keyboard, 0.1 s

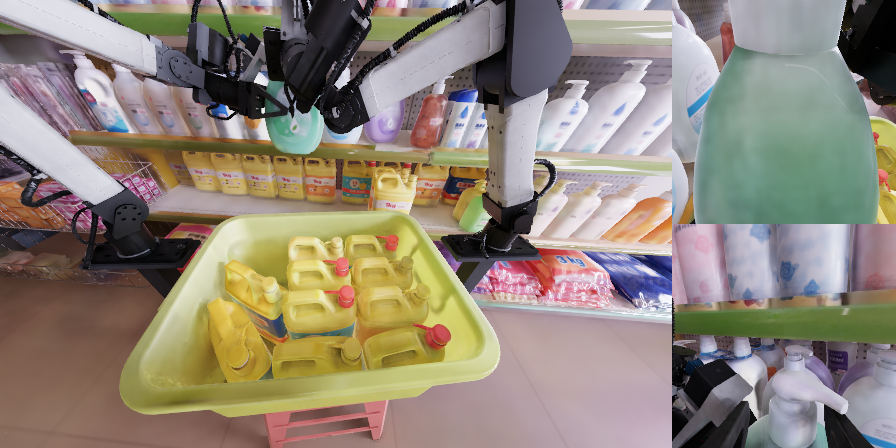R -92 -43 515, -26 -23 94, 96 4 28, 52. L -120 62 526, 97 23 -4, -2 -9 -100, 62. Camera 495, 1 61 79, 100 -2 0

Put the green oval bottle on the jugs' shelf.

R> d1 r1 s1 L> x41
